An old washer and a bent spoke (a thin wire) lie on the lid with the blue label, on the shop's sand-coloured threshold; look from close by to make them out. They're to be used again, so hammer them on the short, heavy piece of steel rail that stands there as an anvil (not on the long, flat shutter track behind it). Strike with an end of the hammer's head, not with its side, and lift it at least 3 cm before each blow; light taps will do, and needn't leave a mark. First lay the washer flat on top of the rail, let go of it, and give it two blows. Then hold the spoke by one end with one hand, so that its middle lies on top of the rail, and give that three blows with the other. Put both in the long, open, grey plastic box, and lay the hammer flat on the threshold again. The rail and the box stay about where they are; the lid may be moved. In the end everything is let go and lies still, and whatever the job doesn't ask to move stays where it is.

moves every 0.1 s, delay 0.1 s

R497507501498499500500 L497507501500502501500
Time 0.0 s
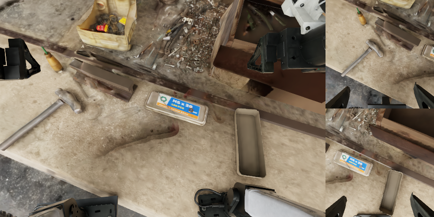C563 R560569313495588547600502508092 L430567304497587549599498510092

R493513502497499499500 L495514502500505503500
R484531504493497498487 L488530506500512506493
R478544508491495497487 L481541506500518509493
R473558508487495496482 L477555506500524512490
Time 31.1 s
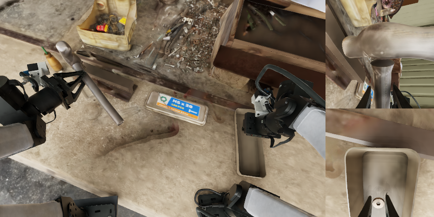C563 R577636301504596526599500486027 L445603330559511580519402500029

R501503502
R501503501
R501502501
hold
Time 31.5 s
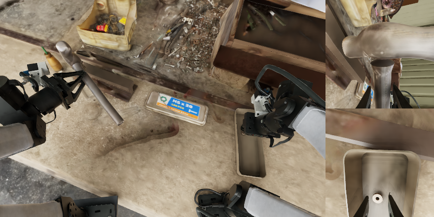C563 R578637301504596526599500486026 L445603330559511580519402500029

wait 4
R500493500
R499485500
R499468502500499500500
R501449509503499498500
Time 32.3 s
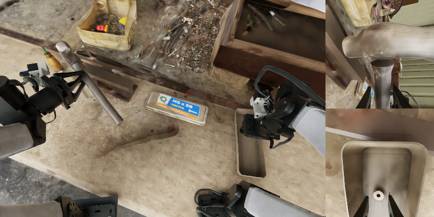C563 R577637298502598521599501486026 L445603330559511580519402500029

R499444517506498496500
R494450517506497496500
R474465515501493496505
R458474516498491496505
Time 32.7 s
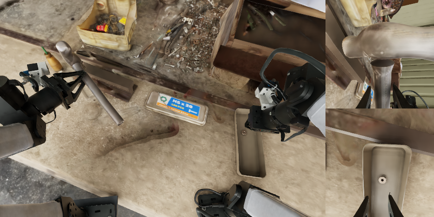C563 R574625300501598520599501490027 L445603330559511580519402500029

R442481518495489496508
R436487519493489495505
R433491520492490495507
R434492521493491495505
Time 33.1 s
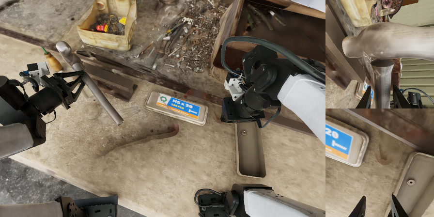C563 R552621303499599511599500511036 L445603330559511580519402500029

R438493524494492495508
R440494525495492496506
R441498531495492496500
R439501536495490497500
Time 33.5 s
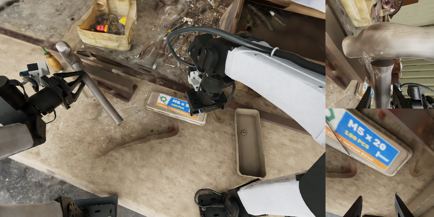C563 R530622309502600499596499527045 L445603330559511580519402500029

R441507544494489497500
R444510549494489498500
R452511548496490499500
R458509542497490500500
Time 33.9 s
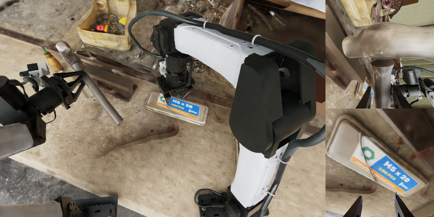C563 R512627324507599489593498538045 L445603330559511580519402500029

R469504529499491501500
R476501521500493502500
R485496510501495501500
R489495506502496501500
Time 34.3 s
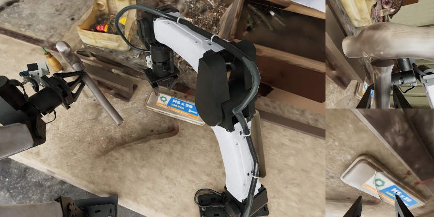C563 R504630333508599486590499544045 L445603330559511580519402500029

R492495501501497500500
R493496500
R494496500
R494497500
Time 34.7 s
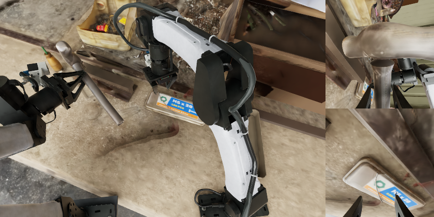C563 R503630334508599486589499545045 L445603330559511580519402500029

R495497500
R497499500
hold
hold
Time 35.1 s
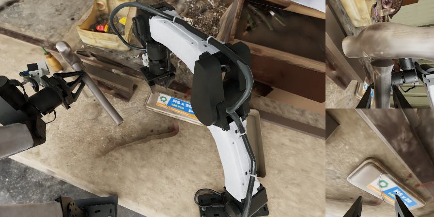C563 R501629334507599487588499547045 L445603330559511580519402500029

hold
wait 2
R500508499499502499483
R500514499497503499483
R501519497496504498492
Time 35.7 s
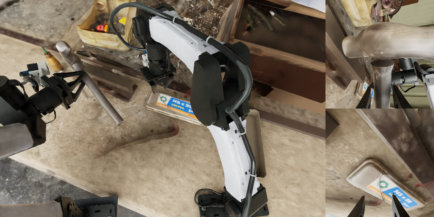C563 R501630334508599486588499547033 L445603330559511580519402500029

R501518497496504498500
R501514498498504499500
R501512499499503500500
R501513498499503500500
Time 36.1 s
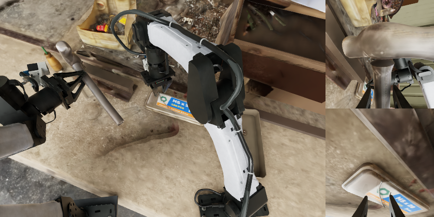C563 R502634333509598484589499546029 L445603330559511580519402500029

R503515495498503499500
R504516494497503499500
R504515495497503499500
R503512495497503499500
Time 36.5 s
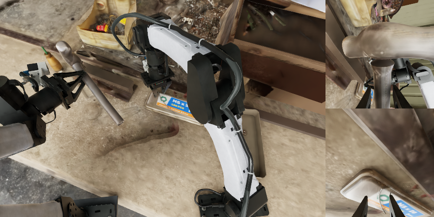C563 R501637334509598484589499545029 L445603330559511580519402500029

R503511495497503499500
R503509495498503499500
R503508495498503499500
R503507495498502499500
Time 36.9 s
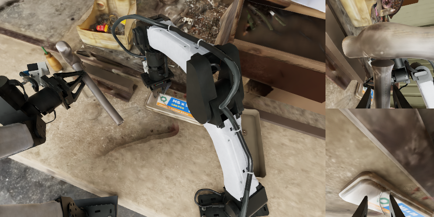C563 R501638334509598484589499545029 L445603330559511580519402500029

R503507495498502499500
R503505496
R503505496
R503505496498502500471
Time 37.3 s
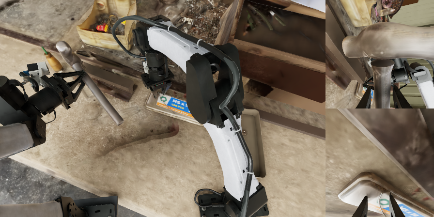C563 R501638334510598484590499544029 L445603330559511580519402500029

R503505496498502500471
R500505494497501501491
R499505494497501501494
R499505494497501501494
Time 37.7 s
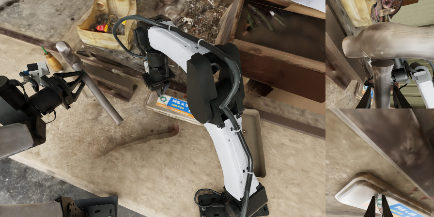C563 R502638334511598484590497544007 L445603330559511580519402500029

R499505494497501501494
R499505494497501501494
R499505494497501501494
R499505494497501501494
R499505494497501501494
R499505494497501501494
R499505494497501501494
R499505494497501501494
R499505494497501501494
R499497494498502502494
R499489493499503502494
R500470491501510503494
R499451490503516505494
R499445491505523506494
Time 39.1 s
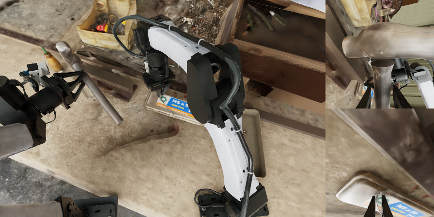C563 R503637333510598482592498540007 L445603330559511580519402500029

R497445497507528506494
R497453496505535505494
R497460495503541504494
R496461498503546504494
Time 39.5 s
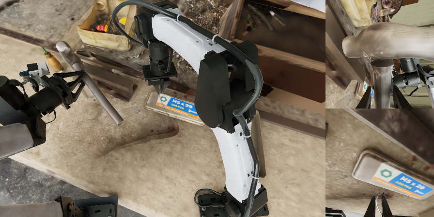C563 R501626329503598482599499511007 L445603330559511580519402500029

R497459498503550504494
R495461500503552504494
R493465502502552503494
R489471504501553502494
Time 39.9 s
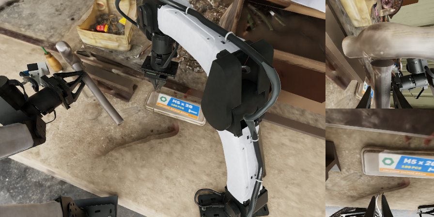C563 R500618328494598483593499464007 L445603330559511580519402500029

R486476509501554502494
R481477515502553502494 L508499499500502500490
R478477519503551503494 L516499497501504500490
R474484521502547502494 L532497494501508499490
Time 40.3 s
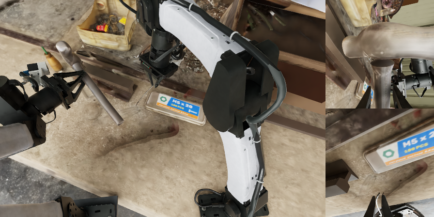C563 R497616331489598486568498427007 L445603330559511580519402499029

R472495520500544502494 L545497491501511499490
R470509522499538501494 L554499487499513497490
R468517525499534500494 L554499485498512497490
R477517520499524500494 L551499484497511497490
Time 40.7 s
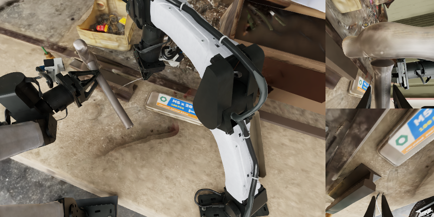C563 R488616337484598493534499406007 L458601329569509572519402494029

R488515511499516499494 L549497485498510497490
R497504506500509500494 L537496488499507498490
R498496505502505501494 L527497490499504498490
R499495504502503500494 L514498493
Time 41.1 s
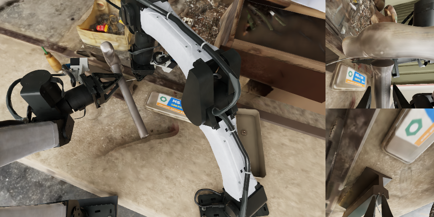C563 R483622340484598493519496402007 L474601326579508561516402492029

R499495504 L506499495
R499495504 L502500496499497499490
R499495503 L501500496499497499490
R500497502 L501501495499497499490
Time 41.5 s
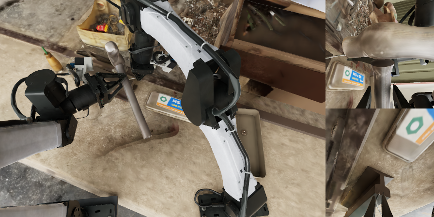C563 R483622340483598493517496402007 L475600326580507560515402492029

R501498501 L502502494498498499490
R501498501 L501500496
R500498501 L502497498
R500498501 L501497499
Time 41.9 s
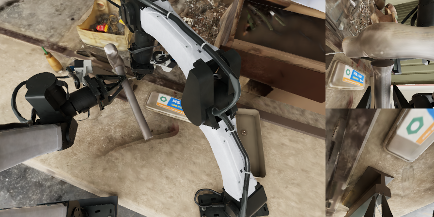C563 R483621341483598494517497401007 L475601325579508561515401493029

hold
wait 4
R500505500
R500508500
R501511499
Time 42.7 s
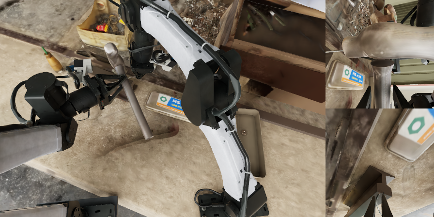C563 R483621341483598495517498401007 L475600325578507562515401493029

R502512496
R502507496
R502504497
R502503498
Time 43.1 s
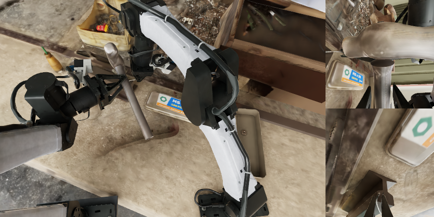C563 R483625341484599494517497401007 L475600325578507562515401493029

R502505497
R502503497
R502503497
R502503497
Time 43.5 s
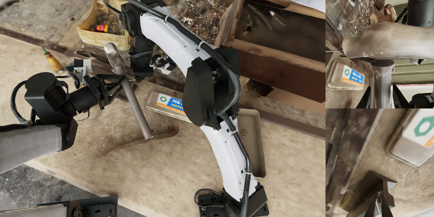C563 R483626341483598495517498401007 L475600325578507562515401493029

R502503497
R502503497
R502503497
R502503497
R502503497
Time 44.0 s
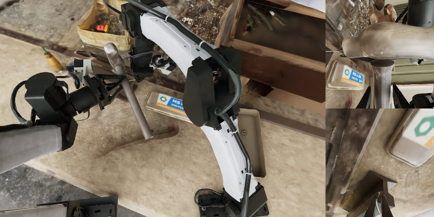C563 R483626341483598495517498401007 L475600325578507562515401493029

R502503497
R502503497
R502503497
R502503497
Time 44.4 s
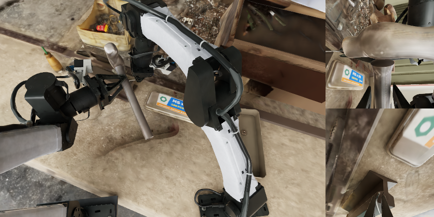C563 R483626341483598496517499401007 L475600325578507562515401493029

R502503497 L503532502489501500490
R502503497 L506563504479502499490
R502502497 L502529504491501500490
R502503497 L495477501508499501490
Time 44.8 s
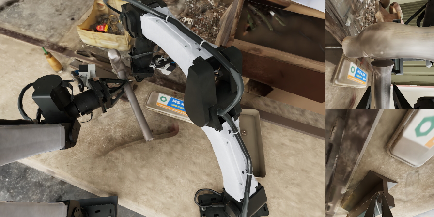C563 R483626341483598496517499401007 L477612325579515559514401506029

R502503498 L494455501515499501490
R502503498 L497463501512500501490
R501503499 L501517503495501499490
R501502499 L504559505480502498490
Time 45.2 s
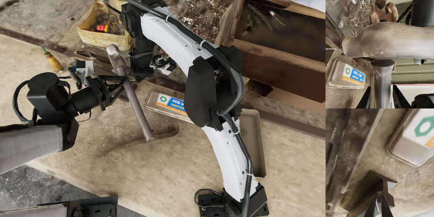C563 R483626341483598496517499401007 L476602324579509561515401495029

R501502499 L500525504491501499490
R501502499 L495472501509499500490
R501503500 L495455501515499500490
R500502500 L496463501512499500490
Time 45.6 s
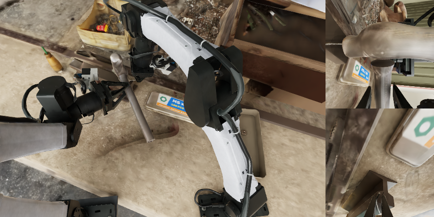C563 R483626341483598496517499401007 L476607325579512560515401501029

R500502500 L500517502494501499490
R500502500 L504560504479502498490
R500502500 L500526504490501499490
R500502500 L495473502508499500490
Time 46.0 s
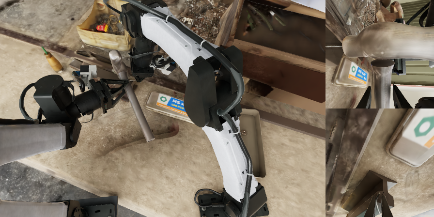C563 R483626341483598496517499401007 L477609325579514559515401503030

R500502500 L495454502515499500490
R500502500 L496463501513500500490
R500502500 L497484502505500500490
R500502500 L496496503
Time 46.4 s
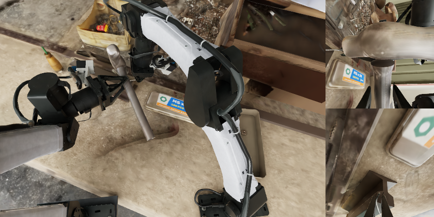C563 R483626341483598496517499401007 L477601324579509561516401494029

L496496504
L496494504
L497494504
L498494503
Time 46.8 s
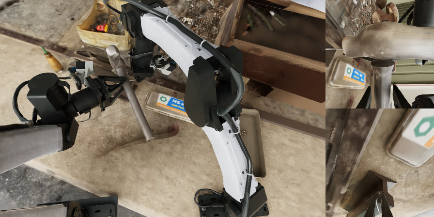C563 R483626341483598496517499401007 L476602325579509561516401495029

L499494503
L500494503
L500495502
L500498501
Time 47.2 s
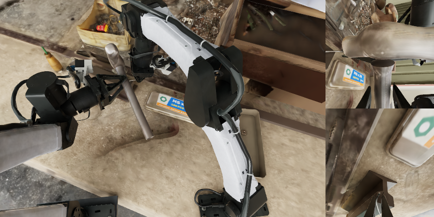C563 R483626341483598496517499401007 L476601325579509561516401494029

hold
hold
L493500502500498500490
L487501503500496500490
L469502506500492501490
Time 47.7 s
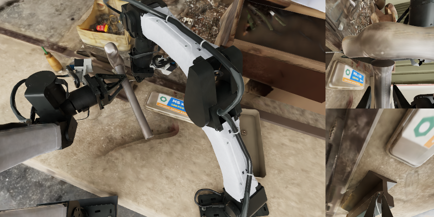C563 R483626341483598496517499401007 L475601325578508561515401494029

L456504508500488501490
R500494501502499501494 L444506509499486504490
R500486501503499502494 L439507509498487506490
R500471501506499504494 L446506505498494512490
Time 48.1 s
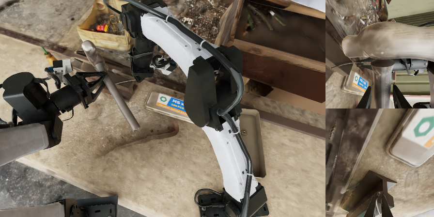C563 R483626341483598496517499401007 L455603329566513574516401502029

R501455501509499506494 L456500502500501517490
R509448496510496506494 L469494497503512524490
R516442494512493507494 L478488494506521529490
R528442488512488507494 L483485493510529534490
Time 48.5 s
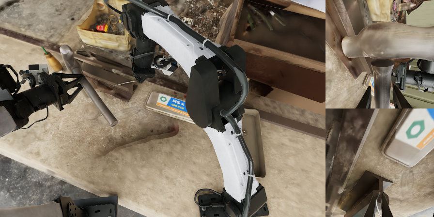C563 R485623338484599494519498402007 L441607329561534571525406524029

R539449484510485506494 L483490496512534536490
R549460481509481504494 L481502496510535537490
R553468478508477504494 L479511494507535535490
R559475473508472503500 L477516492505533534490
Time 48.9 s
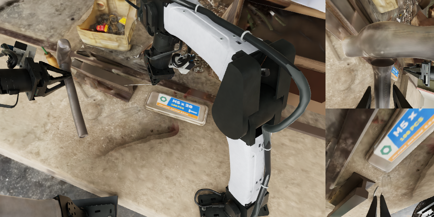C563 R499616330486599492532497405001 L434602326561559552562423514029

R563478471508469503500 L476518490503532532490
R567481470508467503500 L476522487502530530490
R500500500500500500500 L500500500500500500490
R500500500500500500500 L500500500500500500490
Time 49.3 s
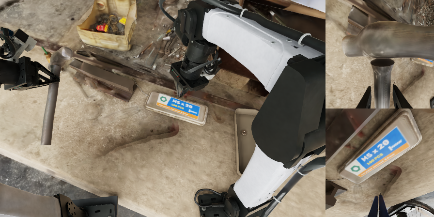C563 R520616320489598485552493415000 L424605325546579540588453492029

R493500503501503501500 L508498498498498494490
R503490501505501503500 L512500492497502494490
R502485506507501504500 L513499494498502493490
R500484506507501504500 L514498494499503492490
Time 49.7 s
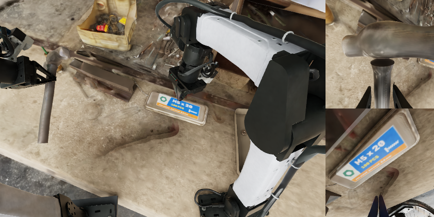C563 R518620318492598479552486415000 L421605326542581542590456495029

R500484506507501504500 L514498494499503492490
R500484507507501504500 L514498495499503492490
R500484505507500504500 L512497497500502493490
R499487504506500503500 L510497500501502494490
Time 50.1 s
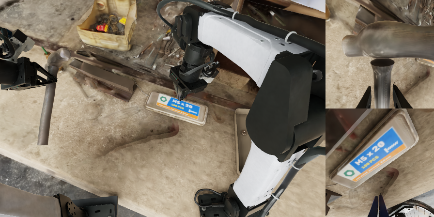C563 R519619319491598481551488415000 L423605325544580540589454495029

R498492502503500502500 L508498500501501496490
L505499500500501497490
L503501499
L502501499
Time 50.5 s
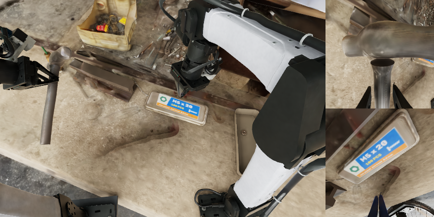C563 R519616320489598485551493415000 L424604325548578540587451493029

hold
hold
R498502502501497500514 L500503499500501501490
R496502503502493500506 L499504499499502503490
R491502506505483499500 L497507497499506506490
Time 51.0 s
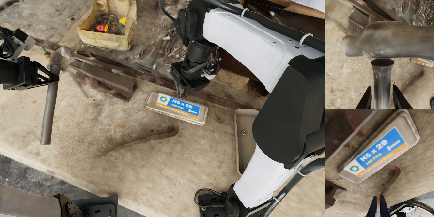C563 R519616320489598485552493415005 L425604325548578540587450493029

R486503508508474499500 L494510495498509510490
R480504512511465499508 L489516493498513515490
R477504514513459498508 L484520494498516520490
R478505516513456497510 L481526493499518523490
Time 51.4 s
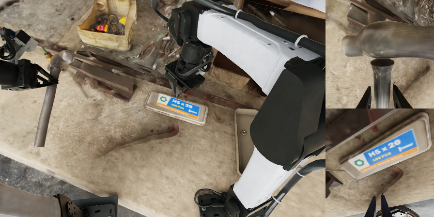C563 R514616321490599491571501430008 L424605323545581537589457485029

R478506517514455496506 L479531493499518524490
R479506517514456496508 L478536493500518525490
R479507516513457496506 L479543488500517525490
R480508516513458495508 L480546484499517526490
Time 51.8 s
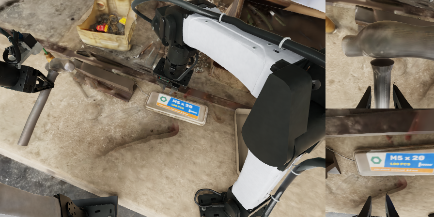C563 R507617325491600501594509466019 L418611324533587536592479467029

R479509516512459495505 L480541483501516527490
R478512516513458495500 L480532485503515527490
R475514516513456496500 L481525486504514526490
R475519515513455495500 L483522487504512525490
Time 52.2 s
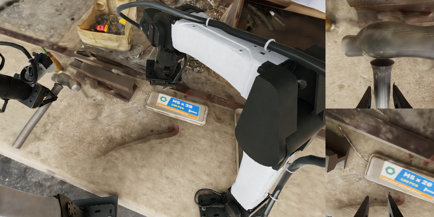C563 R500619330488599512599511507025 L414624322520591537587500451029

R475526511512455494500 L485523487504511524490
R479530507509460493500 L487521487503509521490
R483531503507464492500 L489519487502507519490
R488526501504473493500 L490513489501504516490
